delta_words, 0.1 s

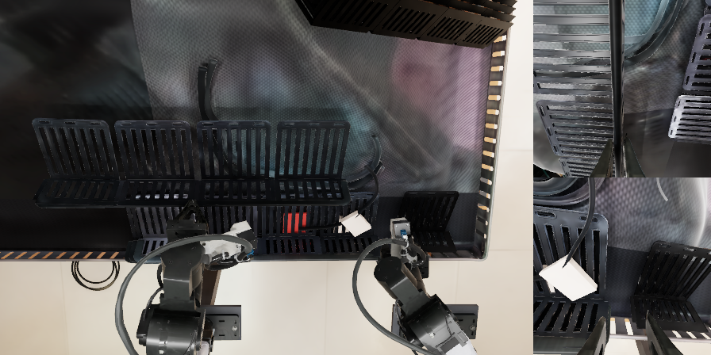R 297 972 -326, 5 93 38, 98 -12 16, 35. L -121 810 -206, 0 83 56, -1 56 -83, 8. Camera 1126, 1 98 -18, 100 -1 0

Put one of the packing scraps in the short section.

R left 41 down 5 away 1 ccw 16 tipright 10 open 25 L right 0 close 8
